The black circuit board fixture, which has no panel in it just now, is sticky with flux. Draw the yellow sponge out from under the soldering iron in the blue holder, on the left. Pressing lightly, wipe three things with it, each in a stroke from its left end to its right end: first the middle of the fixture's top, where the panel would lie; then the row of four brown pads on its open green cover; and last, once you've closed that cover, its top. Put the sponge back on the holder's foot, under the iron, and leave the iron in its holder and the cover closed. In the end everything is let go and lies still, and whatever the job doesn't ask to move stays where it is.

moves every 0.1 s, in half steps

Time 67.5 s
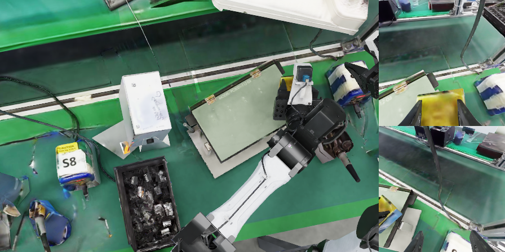C579 R594735339446554564575496566059 L561749329504553585600496498043

hold
hold
L484498489498494499500
L471498477496490499500
L449494460494484498500
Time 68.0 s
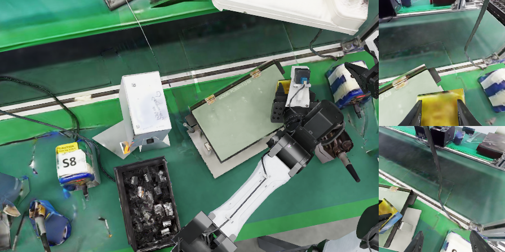C579 R594735339446554564575496566059 L560756327501557582600500498043

L432468447497476495500
L421430442503472490500
L414420438505468491500
L412432437505466491500
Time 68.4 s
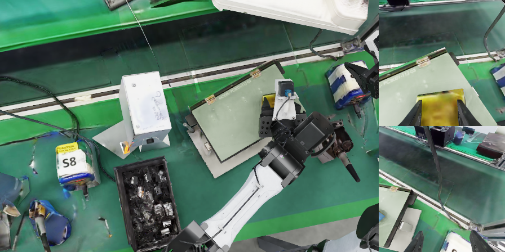C579 R594735339446554564575496566059 L550755318494560580600500508043

L410448437502466494500
L409458434499466496500
L409460434499466496500
L407458434501466496500
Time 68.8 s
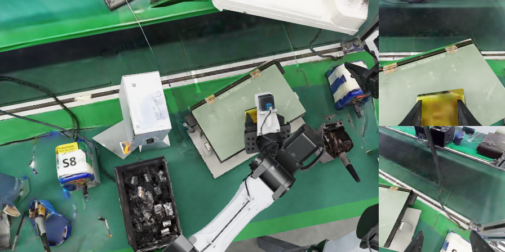C579 R594735339446554564575496566059 L540755310485563576598500519043

L405456431501466496500
L405456431501468498500
L405458431501468498500
L405462431500470500500
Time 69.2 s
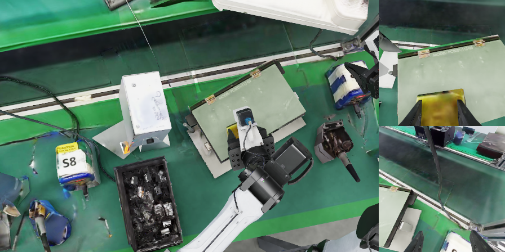C579 R594735339446554564575496566059 L529753301476566572595500531043

L403466433500472500500
L401466432502476501500
L400466434502478501500
L401464438504482501500
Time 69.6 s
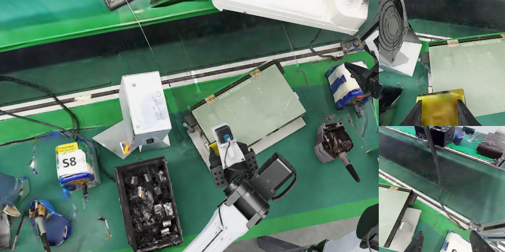C579 R594735339446554564575496566059 L516753290470568567592501540043

L403464445506484500500
L401466447506488500500
L402468449506492500500
L404468450507496498500
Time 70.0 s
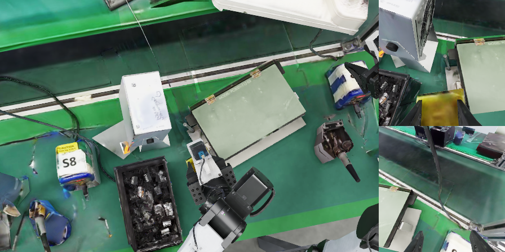C579 R594735339446554564575496566059 L503751281468568566590501543043

L407472453506500500500
L412476452506504500500
L416480453504508501500
L441482466502508501500
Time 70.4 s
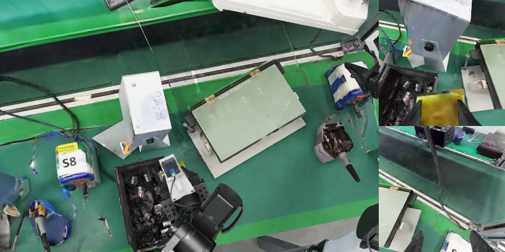C579 R594735339446554564575496566059 L490750273469567567591500542043

L443484467502508501500
L440488464499510502500
L447494466499508504500
L442488463499508502500
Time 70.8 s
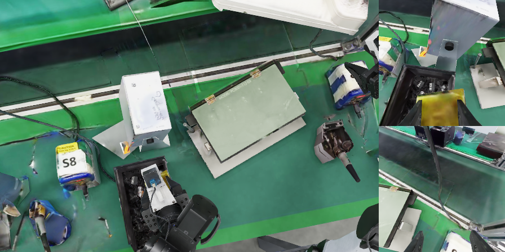C579 R594735339446554564575496566059 L481749268472567569592499539043

L439490458499510502500
L446496464497508503500
L445492461499510502500
L441496458499512502500
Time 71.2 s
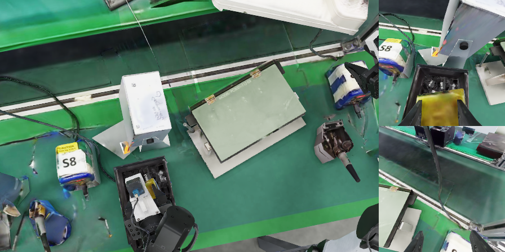C579 R594735339446554564575496566059 L474747264474567570593499536043

L425504451499510504500
L425496451501512502500
L429498459503514503500
L431506464501516504500
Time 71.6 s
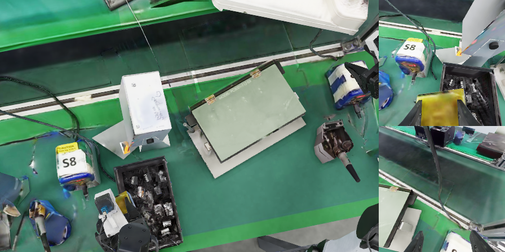C579 R594735339446554564575496566059 L457748256472565571592498538043

L434512471503516505500
L438508482507518506500
L472500496509522505500
L474498509514520508500
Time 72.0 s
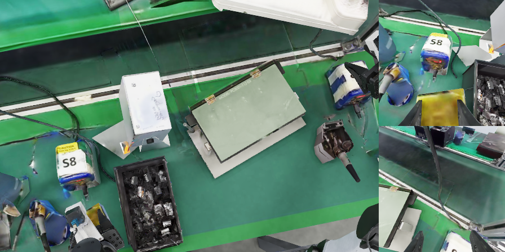C579 R594735339446554564575496566059 L444752250467566568590501543043

L468500518518516509500
L466496515519508507500
L458502515520500510500
L458506523521496512500
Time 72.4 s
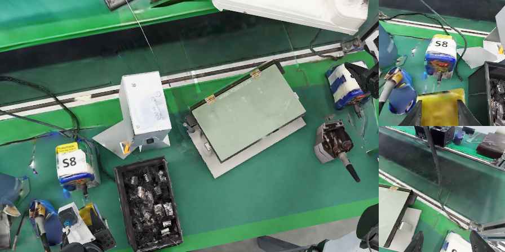C579 R594735339446554564575496566059 L438756251467563571591501541043

L448528516522480510500
L443536509522468510500
L449536502524456511500
L451532496526446510500
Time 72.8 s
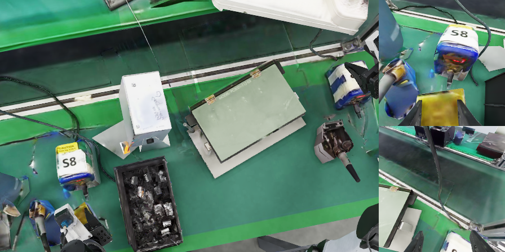C579 R594735339446554564575496566059 L432769251458561567585501552043

L456528494528440510500
L455524491530434511500
L451520484530430511500
L444516478529426508500
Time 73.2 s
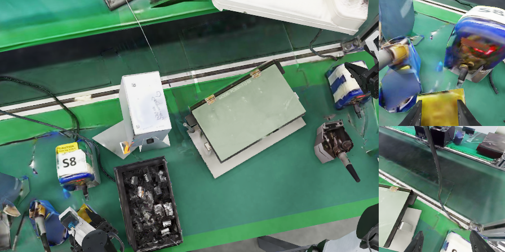C579 R594735339446554564575496566059 L430781249443559556571502570043

L435500473528424510500
L429486471530424513500
L429476480529436515500
L433474487529448515500
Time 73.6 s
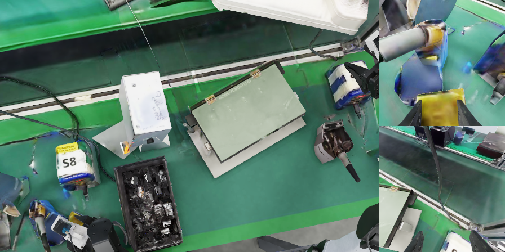C579 R594735339446554564575496566059 L423787244427558536547504588043

L438470497529466515500
L441472502526476512500
L448476508522486510500
L457484513516494509500
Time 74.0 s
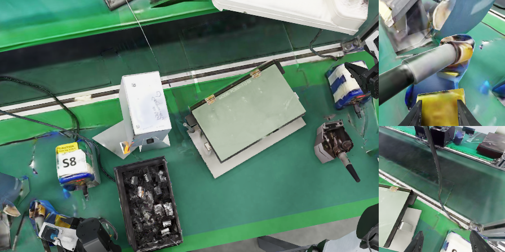C579 R594735339446554564575496566059 L416787242421554530535500594043

L473484515512500508500
L477484514510502507500
L480484513510502507500
L477492508507500504500
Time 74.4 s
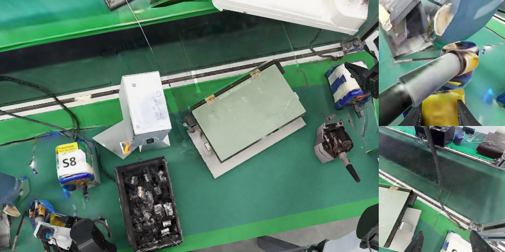C579 R594735339446554564575496566059 L412788243421553530535499594043

L484492506505500504500
L486492504505502504500
L488494505504502501500
L490500499500500500500
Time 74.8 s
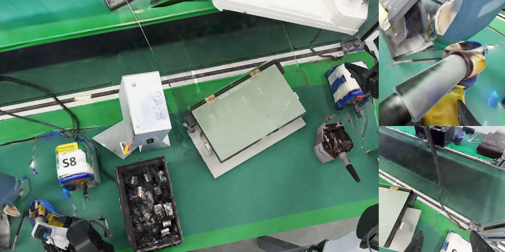C579 R594735339446554564575496566059 L411789243421553530535499594043

L494498500
L494496500
L494496500
L494494500
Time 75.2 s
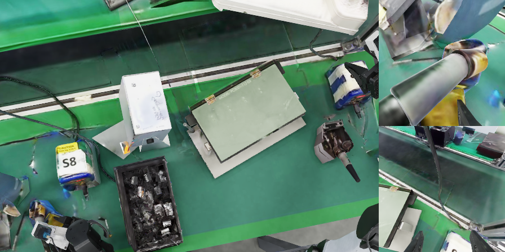C579 R594735339446554564575496566059 L410789243421554530536500593043

L494494500
L494494500
L496494501
L498494501
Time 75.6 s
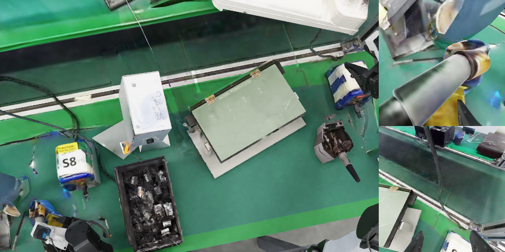C579 R594735339446554564575496566059 L410789242421554530535500594043

L497494503
L497494503
L497494503
L498496501
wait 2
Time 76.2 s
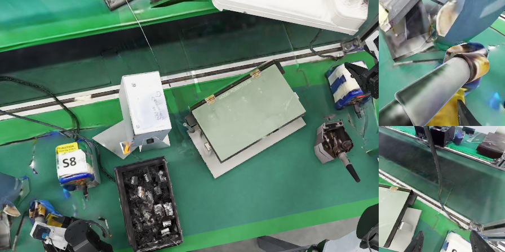C579 R594735339446554564575496566059 L410789242421553530535499594043

hold
L499502502500500500515
L501504502500500500515
L510500503500500500511
